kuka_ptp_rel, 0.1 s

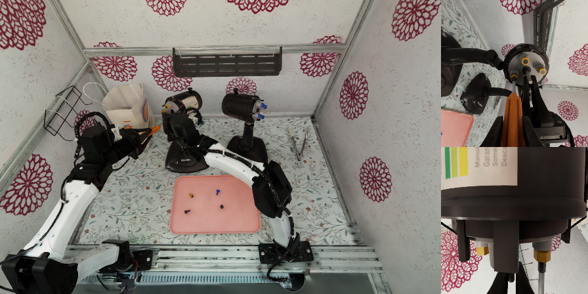R joints 48 112 100 3 15 107, 425 124 341, 82 56 -11, -23 13 -96, 7. L joints -8 65 61 -13 26 -78, 351 178 335, 78 -57 -26, 16 -21 96, 20. Camera -159 -76 894, 61 0 -79, -5 -100 -3

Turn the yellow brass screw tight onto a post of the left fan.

R: PTP_REL {A1 -0.46, A2 0.02, A3 0.02, A4 -0.02, A5 0.20, A6 0.03}
R: GRIP(0.0)
L: PTP_REL {A1 -0.14, A2 -0.12, A3 -0.09, A4 0.15, A5 -0.36, A6 5.47}
L: GRIP(0.0)
